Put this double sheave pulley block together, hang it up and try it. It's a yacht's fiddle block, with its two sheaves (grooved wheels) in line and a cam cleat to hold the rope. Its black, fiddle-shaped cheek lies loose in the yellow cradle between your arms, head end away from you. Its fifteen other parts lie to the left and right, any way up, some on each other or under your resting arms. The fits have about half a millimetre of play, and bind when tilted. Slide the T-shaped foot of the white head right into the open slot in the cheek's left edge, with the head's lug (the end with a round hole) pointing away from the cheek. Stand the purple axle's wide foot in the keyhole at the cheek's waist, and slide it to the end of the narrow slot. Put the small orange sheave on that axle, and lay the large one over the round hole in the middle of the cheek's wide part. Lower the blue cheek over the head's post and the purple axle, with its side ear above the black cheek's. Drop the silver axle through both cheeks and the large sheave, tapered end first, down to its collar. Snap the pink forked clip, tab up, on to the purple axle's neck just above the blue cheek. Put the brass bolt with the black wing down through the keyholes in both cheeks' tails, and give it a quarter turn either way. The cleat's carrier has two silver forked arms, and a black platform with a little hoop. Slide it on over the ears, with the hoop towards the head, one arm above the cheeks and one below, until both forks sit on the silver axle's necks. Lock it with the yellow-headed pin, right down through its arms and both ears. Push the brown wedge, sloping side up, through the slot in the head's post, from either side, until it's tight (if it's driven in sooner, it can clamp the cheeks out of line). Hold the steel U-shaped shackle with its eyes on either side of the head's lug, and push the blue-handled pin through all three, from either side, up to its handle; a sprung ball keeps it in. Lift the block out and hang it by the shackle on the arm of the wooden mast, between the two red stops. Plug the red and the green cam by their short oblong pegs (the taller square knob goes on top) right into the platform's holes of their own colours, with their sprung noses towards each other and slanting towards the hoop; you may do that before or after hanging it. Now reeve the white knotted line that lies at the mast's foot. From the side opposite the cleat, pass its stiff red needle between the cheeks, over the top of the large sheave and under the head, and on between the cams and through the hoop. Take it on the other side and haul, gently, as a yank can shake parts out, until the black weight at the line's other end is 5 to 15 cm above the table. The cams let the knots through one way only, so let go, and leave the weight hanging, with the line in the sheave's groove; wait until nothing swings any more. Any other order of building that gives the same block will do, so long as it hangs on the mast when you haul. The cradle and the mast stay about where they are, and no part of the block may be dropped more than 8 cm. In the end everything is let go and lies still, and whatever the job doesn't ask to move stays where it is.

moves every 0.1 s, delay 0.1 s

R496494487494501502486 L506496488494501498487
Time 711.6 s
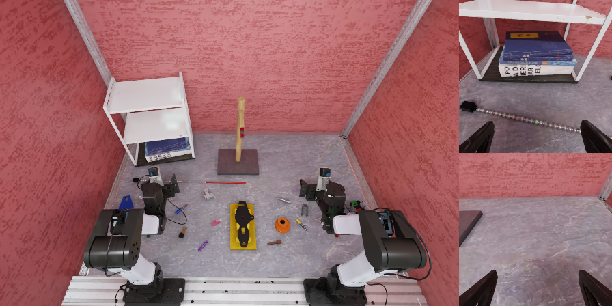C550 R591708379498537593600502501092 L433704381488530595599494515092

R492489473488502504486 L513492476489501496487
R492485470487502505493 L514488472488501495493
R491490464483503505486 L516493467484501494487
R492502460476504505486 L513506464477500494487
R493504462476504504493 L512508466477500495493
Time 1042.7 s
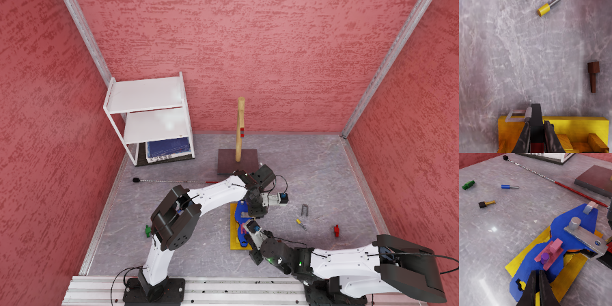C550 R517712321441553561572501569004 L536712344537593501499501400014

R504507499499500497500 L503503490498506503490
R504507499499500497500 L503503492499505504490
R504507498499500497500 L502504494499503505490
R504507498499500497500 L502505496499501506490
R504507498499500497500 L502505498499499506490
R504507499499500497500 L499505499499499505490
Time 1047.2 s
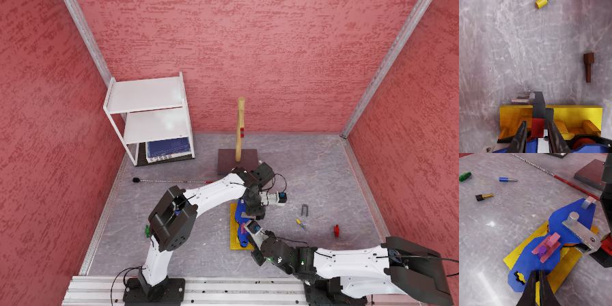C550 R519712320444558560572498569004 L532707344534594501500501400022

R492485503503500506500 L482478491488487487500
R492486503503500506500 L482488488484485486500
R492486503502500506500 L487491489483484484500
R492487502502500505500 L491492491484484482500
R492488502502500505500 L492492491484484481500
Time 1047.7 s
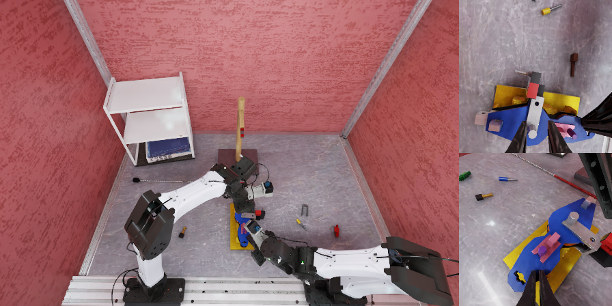C550 R519712320444558560572498569004 L522700341547588496520484403022

R493488502502500505500 L493495492485484480500
R493488503502500505500 L493497492485485480500
R500479507501501500500 L493501493485486480487
R507469512500502494500 L494501494485487480487
R514466516498502487500 L496502496487488481494
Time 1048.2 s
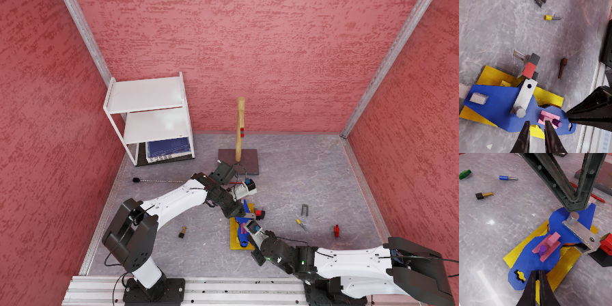C550 R520708321445559559572496570004 L514702338563577492536461415009

R521474517497503481500 L498502496489490482500
R530494514493502475500 L502508498493494485500
R535506510490501471500 L504514500496497488500
R537510509488502471500 L506509502499499491500
R536509508488501473500 L507504503500500493500
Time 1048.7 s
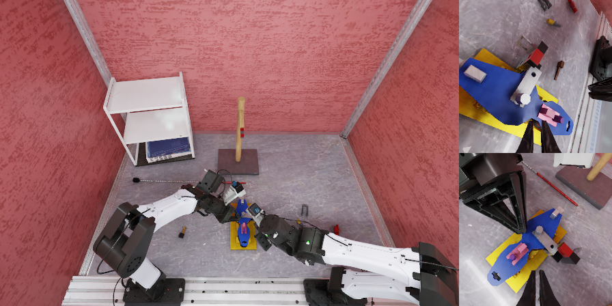C550 R528699329465574557573484566004 L512707336573568492540448424009

R536509507487501474512 L506501503500501494500
R537509506486501476512 L504503502499501496500
R534509507484502477519 L503504500499501497500
R534510507483502478513 L502505499498501498500
R532509508482503480507 L501505498
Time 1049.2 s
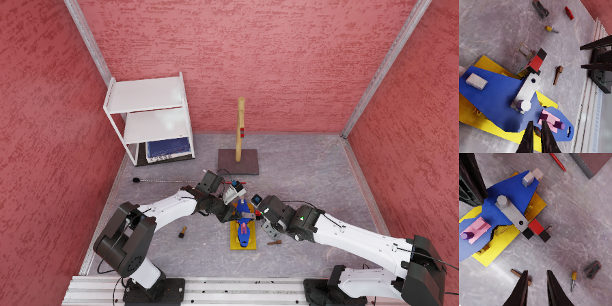C550 R541702334491590543570475567027 L513707337575565493538448424009

R532509507481503481500 L501504499
R532508506480503483500
R532508506479504484500
R532509506478504485500
R530509506477504486500
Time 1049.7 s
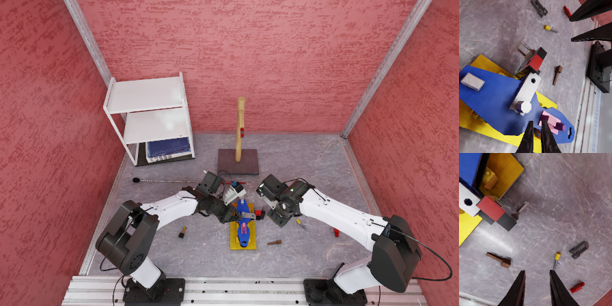C550 R551704339511597522570477567027 L514708337576565492537446424009

R530513504475505488500
R531515503475505489500
R530518501475505492500
R526518499477504493500
R521517497480503495500
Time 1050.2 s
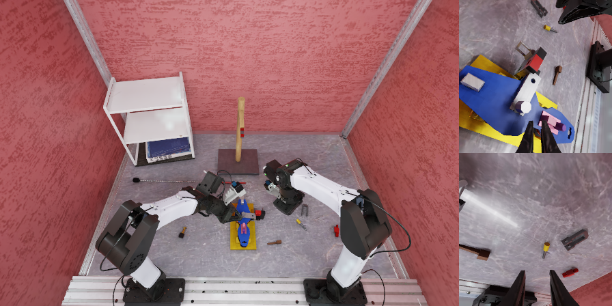C550 R564711345525596490575487565027 L514708337576565492537446424009

R516514496483502496500
R513511496486502498500
R511509497488502498500
R509507496490502498500
R508507496490501498500
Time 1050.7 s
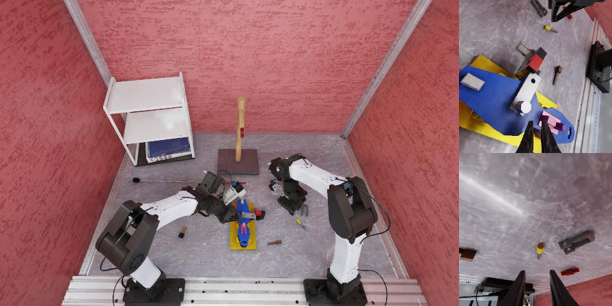C550 R568716346526594477577494564027 L514708337576565492537446424009

R508506495490501498500
R509506496490502498500
R509506495490502498500
R507504494492501498500
R505502493493500498500
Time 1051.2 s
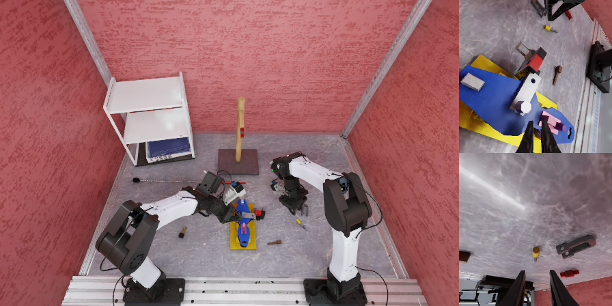C550 R571719348526592470579498562027 L514708337576565492537446424009

R503501492494500498500
R503500493495500498500
R503501493495500499500
R503501493495500499500
R503501494495500499500
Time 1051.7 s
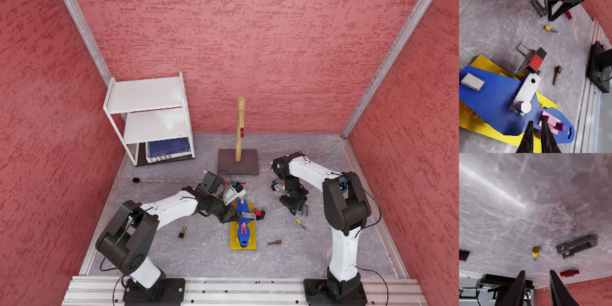C550 R571719347526591468578499562027 L514708337576565492537446424009

R502500495497501499500
R501500497
hold
hold
hold
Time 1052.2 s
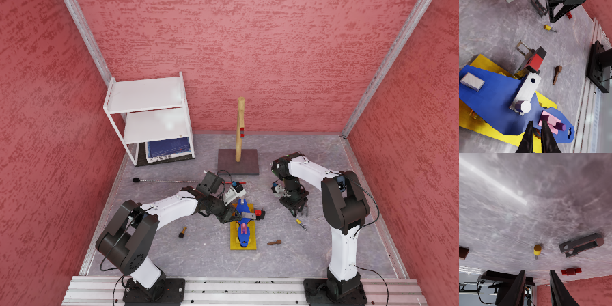C550 R571719346527590465578500562027 L514708336576565491537446424009

R504508496500502500500
R506514493500504500500
R506515493500504500500
R504516496502504500500
R502515500504503500500
R501513500503503500500
R501512500503502501500
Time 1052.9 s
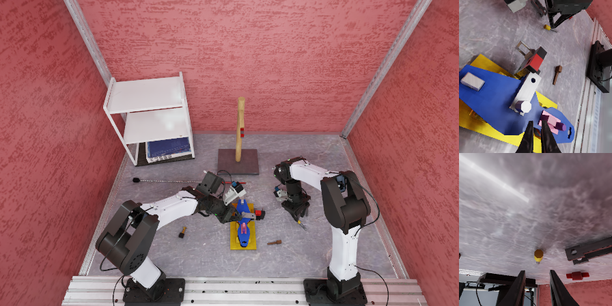C550 R574723342527589462580501560027 L513708336576565491537446424009

R501512501503502501500
R502513499503501500500
R502513499503501500500
R502513499503501500500
R502512500503501500500
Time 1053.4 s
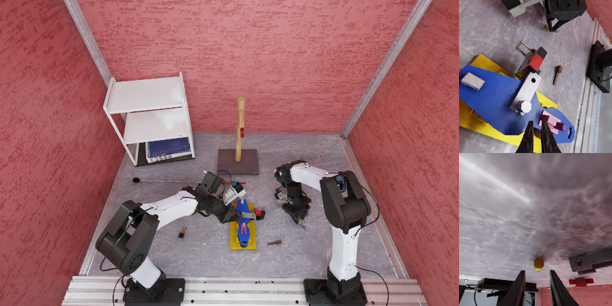C550 R575727341526589462581502559027 L513708336576565492537446424009

R501509501503501500500
R501507502
R500506502
R500505501
R501505501
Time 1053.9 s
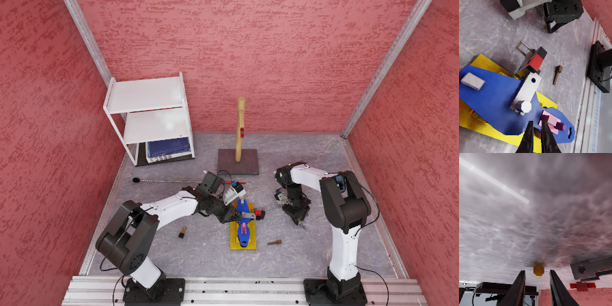C550 R575728341526589463581501559027 L513708336576565492537446424009

R501505501
R501504501
R500502501
hold
R500501500501500500478
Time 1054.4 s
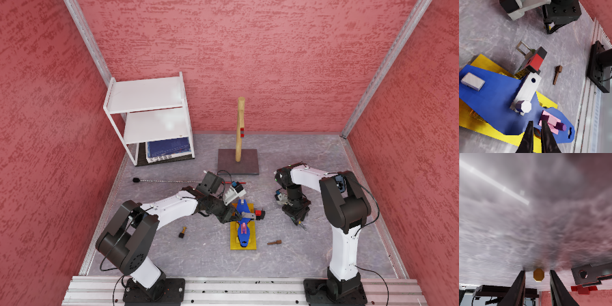C550 R575729341525590464582501558027 L513708336576565492537446424009

R500501500501500500478
R499500500500500501490
hold
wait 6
R498486500 L499504500
R497472499500499501491 L499508501501499500500
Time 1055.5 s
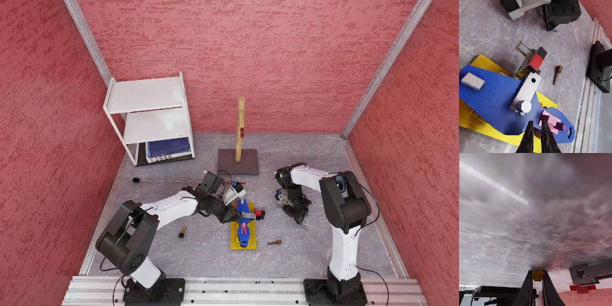C550 R575729341526590464582500558010 L513708336576565491537446424009

R492461500506497498491 L499509501
R488452501512495494490 L500507502
R484457501518494491490 L501503504
R482465501521494489491 L502502504
R485474502524497488491 L501503504501500500500
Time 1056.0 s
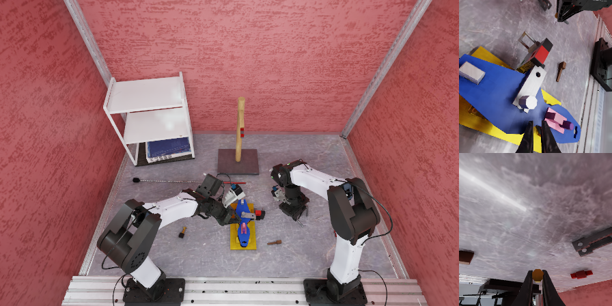C550 R567717341527594479578492562010 L513711336575565491538446425009

R488479503526499489490 L500504503
R487481507528501491490 L499505502500499501500
R485480512531501494490 L498506501500499502500
R483479514533502497490 L497508501499499503500
R482479514533503499490 L496509500499499503500
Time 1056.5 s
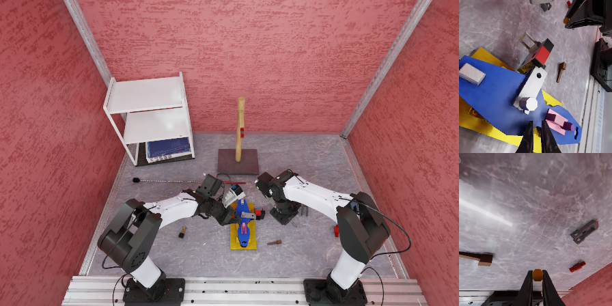C550 R559713338533594506574470560010 L513711336575565491538446425009

R481477515533505502490 L496509501499499503500
R480477516534506504490 L496509500499499503500
R480477516533507507490 L496509500499499503500
R478476515533507509490 L496509500499499503500
R477475516533508511490 L496509500499499503500
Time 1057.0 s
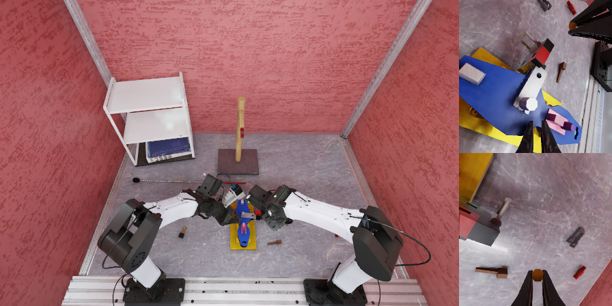C550 R550708338527590534578459547010 L513711336575565491538446425009

R477474516533509513490 L496509500499499503500
R477473516532510515490 L496509500499499503500
R477472516531510516490 L497509500499499503500
R475470516530511518490 L497508500500499503500
R475470516530511520490 L496508500500499504500
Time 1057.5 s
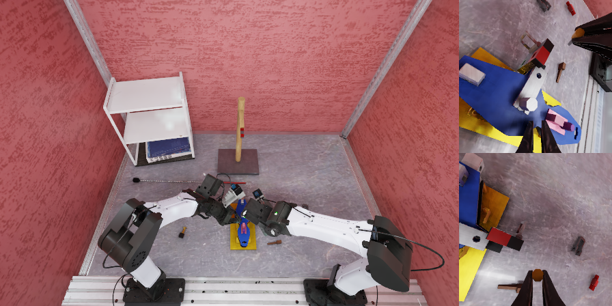C550 R542704338517581556587460531010 L513711336576565491537445425009

R476470515529512521490 L496508500500499504500
R476469514528512522490 L496508500500499504500
R475468514527513524490 L496508500499499504500
R476467513526513525490 L496508500500499504500
R478468513525513525490 L496508500500499504500
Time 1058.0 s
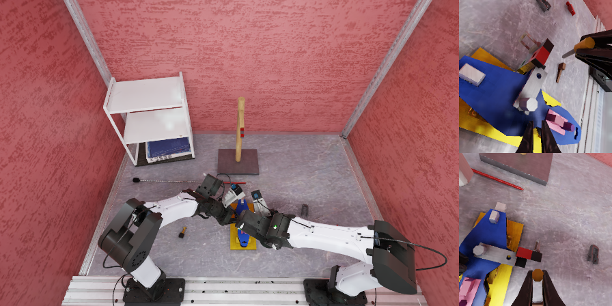C550 R533701339506569572596476515010 L513711336576565491537445425009

R480468512523512524490 L496508500500499504500
R482473511521512522490 L496508500499499504500
R485479510519511520490 L496508500500499504500
R490486510516509514490 L496508500500499504500
R494491509513507509490 L496508500499499504500
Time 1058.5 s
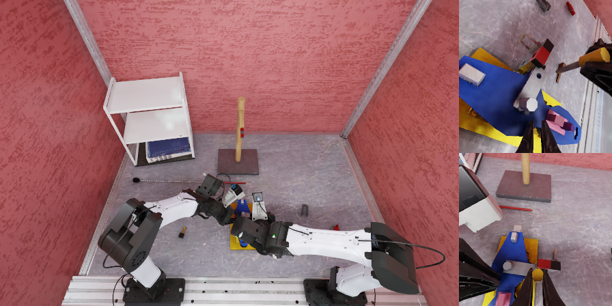C550 R527698340499558581600495505010 L513711336576565491537445425009

R496493509511506506490 L496508500499499504500
R497494508510505505490 L496508500500499504500
R497494507509505504490 L496508500500499504500
R497495507509505503490 L496508500500499504500
R497492507508505503490 L496508500500499504500
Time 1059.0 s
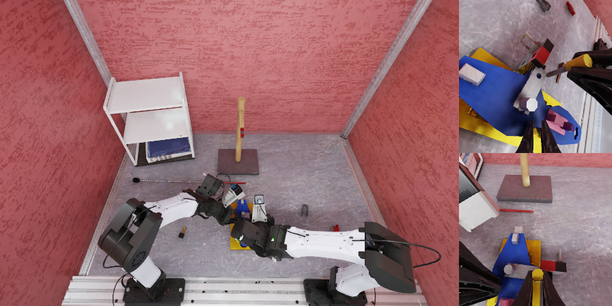C550 R526701340498556583600498503010 L513711336576565491537445425009

R498490506508504502490 L496508500499499504500
R499489506508504502490 L496508500500499504500
R499489506508504502490 L496508500500499504500
R500489506508504502490 L496508500500499504500
R500489506507504502490 L496508500500499504500
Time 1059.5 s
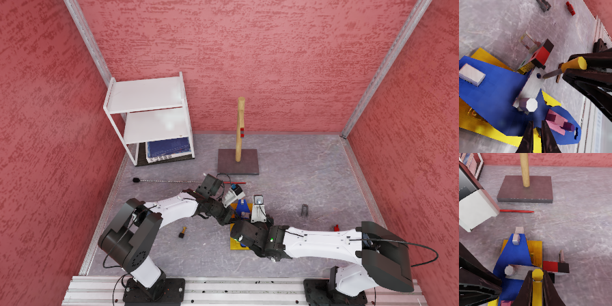C550 R526701341498555583600499503010 L513711336576565491537445425009

R500490505507504501490 L496508500499499504500
R500492504505503501490 L496508500499499504500
R500493503504502500490 L496508500500499504500
R499494503503501501490 L496508500500499504500
R499495502 L496508500500499504500
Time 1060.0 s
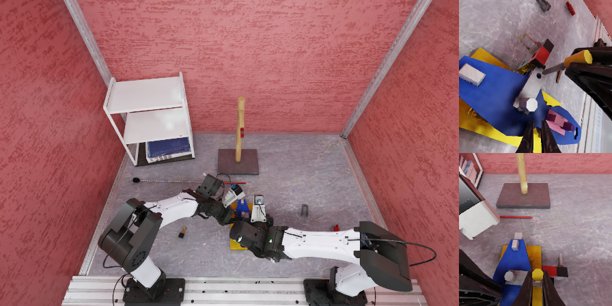C550 R526700342501551586600499500010 L513711336576565491537445425009

R498497501 L496508500500499504500
L496508500500499504500
L496508500500499504500
L496508500500499504500
R499502499 L496508500499499504500
R499505498500500501490 L496508500499499504500
R499506498 L496508500500499504500
R500506498 L496508500500499504500
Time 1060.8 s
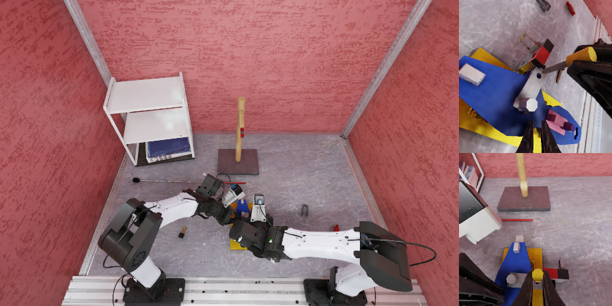C550 R525699342500549587600501500010 L513711336576565491537445425009

R502506498 L496508500499499504500
R503506498 L496508500499499504500
R503506498 L496508500500499504500
R503507499 L496508500500499504500
R503507499 L496508500500499504500
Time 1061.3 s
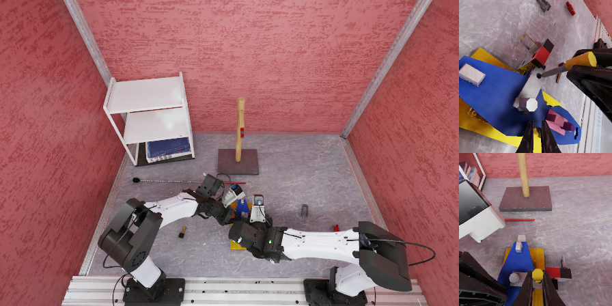C550 R525699342500549587600502499010 L513711336576565491537445425009

R503507499 L496508500500499504500
R502506499 L496508500500499504500
R501505500 L496508500499499504500
R501504500 L496508500499499504500
R501504500 L496508500500499504500
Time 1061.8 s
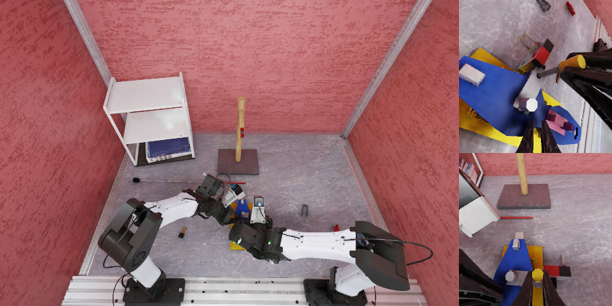C550 R526702341500550587600501499010 L513711336576565491537445425009

R501504500 L496508500500499504500
R500503500 L496508500500499504500
R500503500 L496508500500499504500
L496508500500499504500
L496508500499499504500
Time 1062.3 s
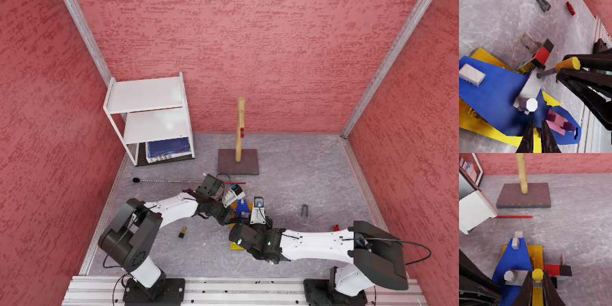C550 R526702341500550587600501499010 L513711336576565491537445425009

L496508500500499504500
L496508500500499504500
L496508500500499504500
L496508500500499504500
L496508500500499504500
L496508500499499504500
L496508500499499504500
L496508500500499504500
L496508500500499504500
R501500501 L496508500500499504500
R502500503500501500490 L496508500499499504500
R502499503 L496508500499499504500
R501499503500501501490 L496508500500499504500
R500499503 L496508500500499504500
R500499503 L496508500500499504500
R499498503501500502490 L496508500500499504500
R499498503 L496508500500499504500
R499498503 L496508500500499504500
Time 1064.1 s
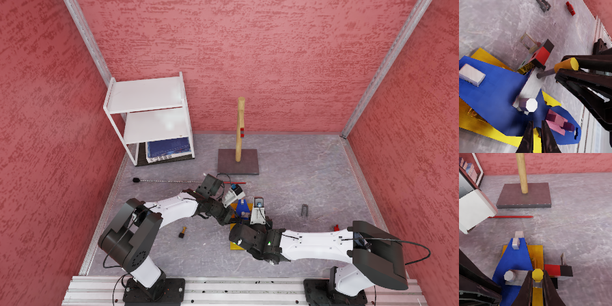C550 R526703341500549587600502499010 L513711336576565491537445425009

R499497504 L496508500499499504500
R499497504 L496508500499499504500
R499497503 L496508500500499504500
R499499503 L496508500500499504500
R499500503 L496508500499499504500
R500501502 L496508500500499504500
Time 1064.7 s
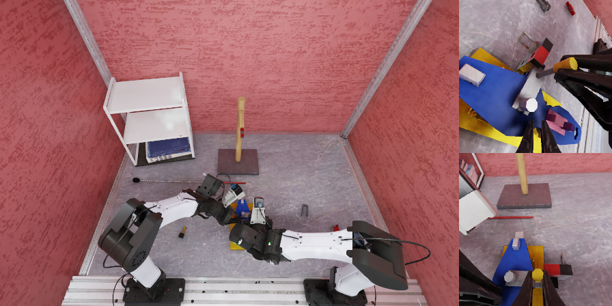C550 R525703342500549587600503499010 L513711336576564491537445425009

R500502502 L496508499499499504500
R500503502 L496508500500499504500
R500503501499499500490 L496508500500499504500
R500503501 L496508500499499504500
R500504501 L496508500500499504500
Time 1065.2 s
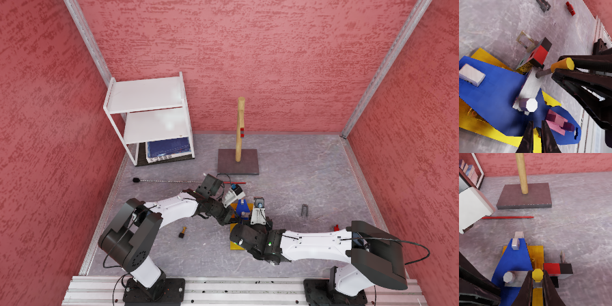C550 R526704342499548587600503499010 L513711336576564491537445425009

R499503501 L496508500500499504500
R499503501 L496508500500499504500
R499502501 L496508499499499504500
R499502501 L496508500499499504500
L496508500500499504500
L496508500500499504500
L496508500499499504500
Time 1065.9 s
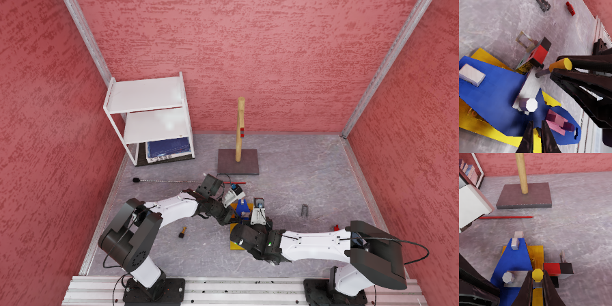C550 R526704342499548588600503499010 L513711336576564491537445425009

L496508500500499504500
L496508500499499504500
L496508500499499504500
L496508500500499504500
L496508500500499504500
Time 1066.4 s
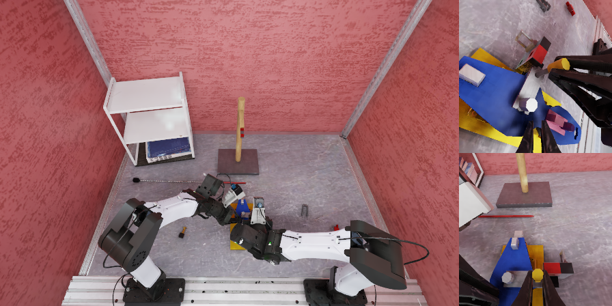C550 R526705342499549587600503500010 L513711336576564491537445425009

L496508500499499504500
R499502499 L496508500500499504500
R498505498500499500490 L496508500500499504500
R498507498 L496508499499499504500
R498508498 L496508500499499504500
R499507499 L496508500500499504500
R500507501 L496508500500499504500
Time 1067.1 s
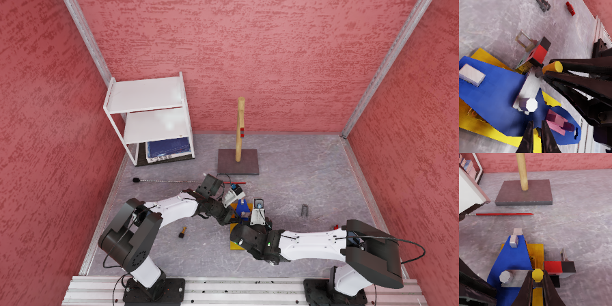C550 R526707342499549587600502500010 L513711336576564491537445425009

R500507500 L496508500500499504500
R500508500 L496508499499499504500
R500507499 L496508500499499504500
R500507499 L496508500499499504500
R500508499499500500490 L496508499500499504500
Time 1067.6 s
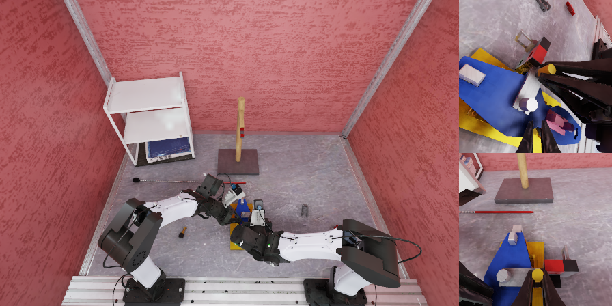C550 R526709342498549587600502501010 L513711336576564491537445425009

R501508499 L496508499500499504500
R501507498498500499490 L496508500499499504500
R501507498 L496508500499499504500
R501507498 L496508500499499504500
R501507498 L496508500500499504500
R501507498 L496508500499499504500
R501507498 L496508500500499504500
R501507498 L496508499499499504500
R501507498 L496508499499499504500
R501507498 L496508500499499504500
R501507498 L496508500499499504500
R501507498 L496508499500499504500
R501507498 L496508499499499504500
R501507498 L496508500499499504500
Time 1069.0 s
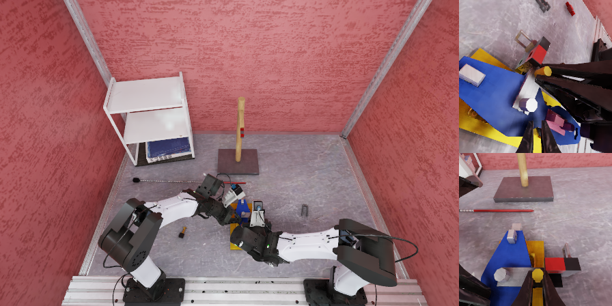C550 R526710342499549587600502500010 L513711336576564491537445425009

R501507498 L496508500499499504500
R501507498 L496508500500499504500
R501503499499500500490 L496508499499499504500
R500500501500500500491 L496508499499499504500
R500500501500500500514 L496508499499499504500
R500500501500500500508 L496508499499499504500
R500500500500500500505 L496508500499499504500
L496508500499499504500
L496508499499499504500
L496508499500499504500
